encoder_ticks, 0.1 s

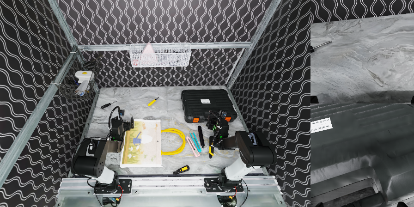R joints -1 94 21 49 12 12, 383 -348 58, 88 -23 -41, -30 -95 -10, 74. L joints -7 89 21 48 -7 3, 390 273 98, 94 0 -33, -3 -100 -9, 92. Camera -121 56 902, 61 1 -79, -1 -100 -2
2034,3118,2284,2609,2190,2182,74,1970,3061,2288,2599,1972,2076,92

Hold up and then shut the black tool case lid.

2021,3047,2248,2566,2122,2122,44,1905,3054,2293,2585,1977,2072,92
